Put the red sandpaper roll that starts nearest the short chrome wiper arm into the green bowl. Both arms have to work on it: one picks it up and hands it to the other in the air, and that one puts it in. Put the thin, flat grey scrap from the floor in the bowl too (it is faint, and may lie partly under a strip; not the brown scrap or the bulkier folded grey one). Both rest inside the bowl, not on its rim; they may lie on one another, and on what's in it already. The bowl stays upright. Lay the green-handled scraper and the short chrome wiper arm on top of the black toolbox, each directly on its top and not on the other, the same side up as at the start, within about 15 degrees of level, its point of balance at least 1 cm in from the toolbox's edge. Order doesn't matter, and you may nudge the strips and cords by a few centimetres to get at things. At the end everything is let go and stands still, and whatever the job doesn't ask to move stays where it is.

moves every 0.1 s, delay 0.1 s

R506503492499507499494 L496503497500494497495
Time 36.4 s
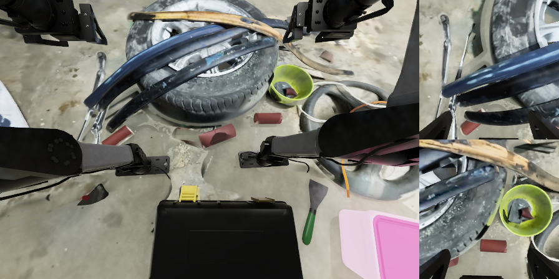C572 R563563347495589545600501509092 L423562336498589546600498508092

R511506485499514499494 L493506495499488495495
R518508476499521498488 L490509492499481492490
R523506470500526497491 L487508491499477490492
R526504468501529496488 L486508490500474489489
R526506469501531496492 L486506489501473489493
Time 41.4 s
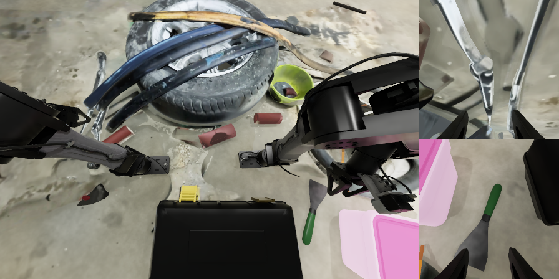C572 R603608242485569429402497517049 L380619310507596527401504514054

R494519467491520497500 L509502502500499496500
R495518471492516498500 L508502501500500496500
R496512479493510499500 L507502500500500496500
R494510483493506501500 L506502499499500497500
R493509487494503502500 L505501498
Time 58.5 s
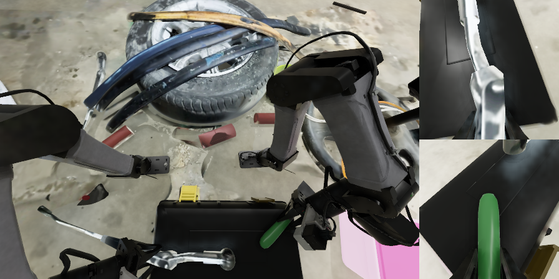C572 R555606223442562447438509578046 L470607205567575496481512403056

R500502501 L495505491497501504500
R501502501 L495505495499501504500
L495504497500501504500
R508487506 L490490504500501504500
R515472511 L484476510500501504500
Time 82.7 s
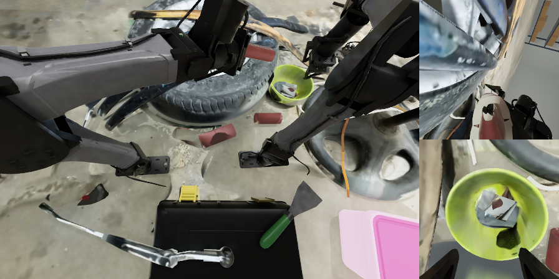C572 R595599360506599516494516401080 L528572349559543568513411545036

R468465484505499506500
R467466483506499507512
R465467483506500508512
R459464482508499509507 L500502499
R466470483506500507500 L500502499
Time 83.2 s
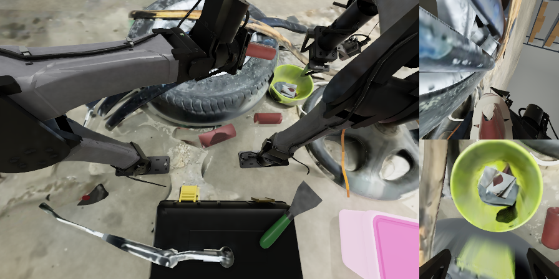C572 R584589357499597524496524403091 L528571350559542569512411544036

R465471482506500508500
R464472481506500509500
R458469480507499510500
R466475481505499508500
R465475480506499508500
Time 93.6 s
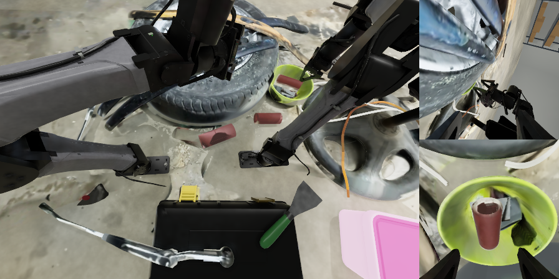C572 R601606361495600506443502418070 L520565340559543569512411544069

R497471495
R497472496
R497473496
R497477496
R497480496
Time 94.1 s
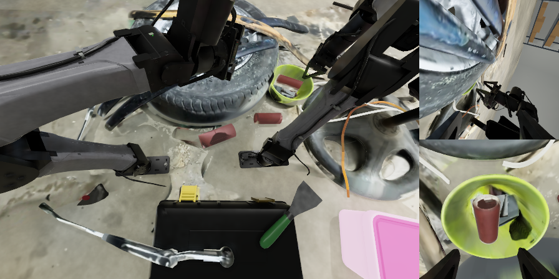C572 R601603360495600506443502418070 L520565340559543569513411544069

R497482497
R498482497
R498482498
R498484498
R498487498
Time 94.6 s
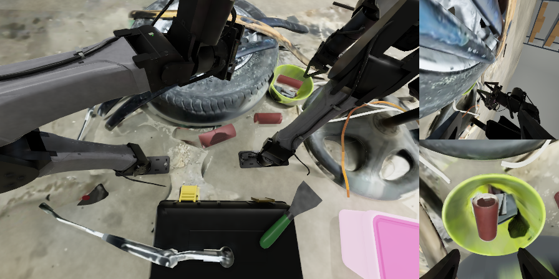C572 R601600360495600507443502418070 L520565340559543569513411544069

R498493499
R499498500
hold
R500502502
R500502502
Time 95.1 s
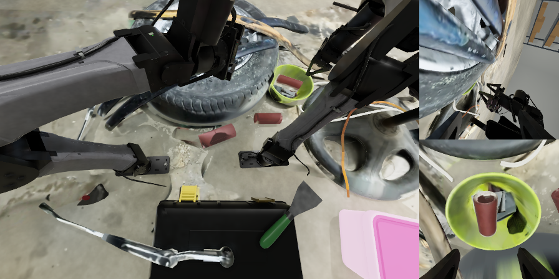C572 R600598359496600508443504418070 L520565340559543569513411544069

R500502502
R500502502
R500502502
R500502501
R500502501
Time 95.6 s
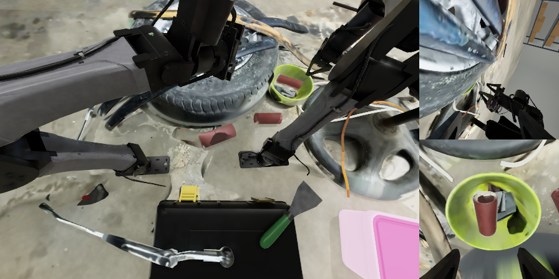C572 R600598359496600508443504418070 L520565340559543569513411544069

R500501501
hold
hold
hold
hold
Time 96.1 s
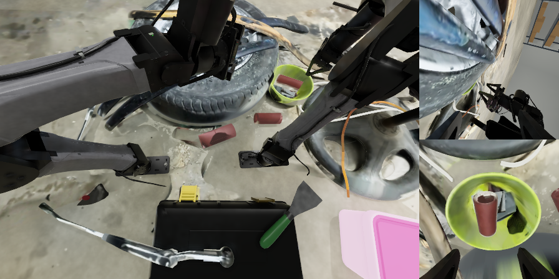C572 R600598359496600508443504418070 L520565340559543569513411544069

hold
hold
hold
hold
hold
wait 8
done
